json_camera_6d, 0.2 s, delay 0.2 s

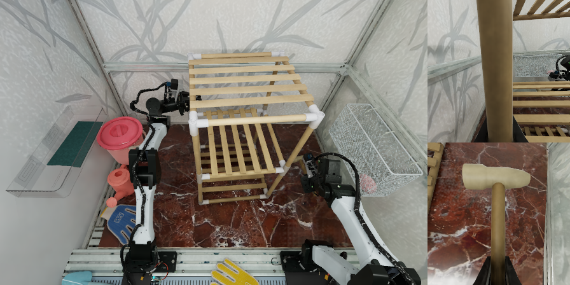R 401 152 832, 13 0 99, 96 -26 -13, 15. L -67 -190 844, 98 -22 -4, 15 78 -61, 16. Camera 893, 1 -63 -78
{"right": {"position": [0.401, 0.152, 0.832], "rotation": [-0.257, -0.966, 0.032, 0.957, -0.259, -0.128], "gripper": 0.015}, "left": {"position": [-0.067, -0.190, 0.844], "rotation": [-0.162, -0.586, -0.794, 0.149, 0.781, -0.607], "gripper": 0.016}}

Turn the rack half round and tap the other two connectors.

{"right": {"position": [0.394, 0.195, 0.912], "rotation": [-0.008, -0.993, 0.118, 0.999, -0.003, 0.040], "gripper": 0.000}, "left": {"position": [-0.067, -0.190, 0.844], "rotation": [-0.164, -0.585, -0.794, 0.151, 0.781, -0.607], "gripper": 0.000}}
